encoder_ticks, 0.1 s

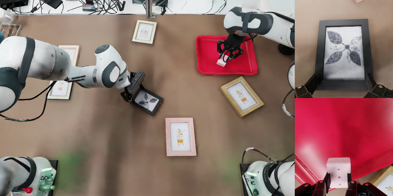R joints 17 35 -10 -98 16 119 28, 598 -406 78, -24 11 -96, -48 -88 2, 35. L joints -25 36 -20 -116 -29 152 105, 400 60 21, -22 -38 -90, -87 49 1, 89. Camera 10 -22 973, 36 3 -93, 2 -100 -3
2245,2446,1935,933,2230,3402,2369,35,1766,2454,1815,730,1716,3777,3243,89

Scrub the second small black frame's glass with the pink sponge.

2319,2383,1932,818,2256,3497,2536,0,1767,2465,1814,731,1713,3783,3249,89
